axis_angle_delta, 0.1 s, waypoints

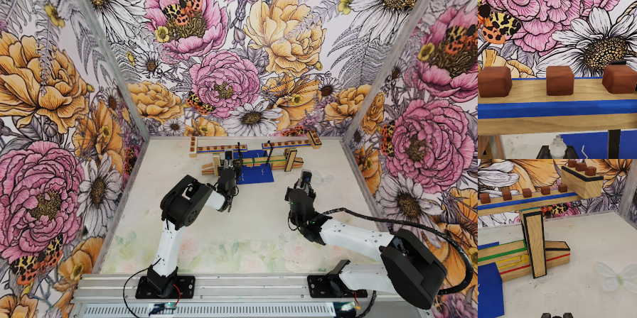R 337 -201 170, 95 -25 -20, -26 -97 1, 10. L 502 86 132, 100 0 1, 0 -100 2, 10. Camera -124 54 866, 64 -1 -77, -1 -100 1

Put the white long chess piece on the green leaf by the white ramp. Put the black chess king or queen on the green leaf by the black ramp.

right position: 0.0 0.0 0.1; rotation: 0.44 0.47 0.76 0.8; gripper: 0.0
left position: 0.4 -0.1 -1.7; rotation: 0.74 0.66 -0.16 2.2; gripper: 0.0
